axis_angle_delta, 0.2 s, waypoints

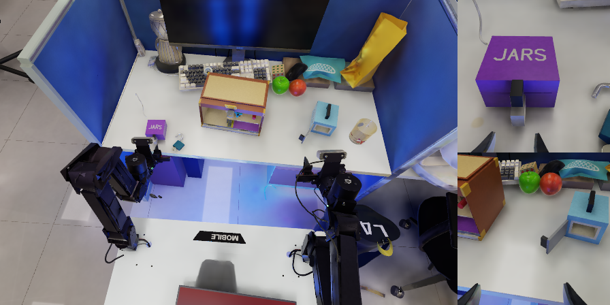R 264 -295 198, 93 12 -33, 12 -99 -2, 56. L 364 299 35, 93 5 -36, 6 -100 3, 30. Camera -118 -21 908, 48 1 -88, 6 -100 2

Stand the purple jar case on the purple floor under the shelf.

right gripper: 5.8
left position: -0.2 0.0 -0.2; rotation: 0.02 0.74 -0.67 0.6; gripper: 3.0
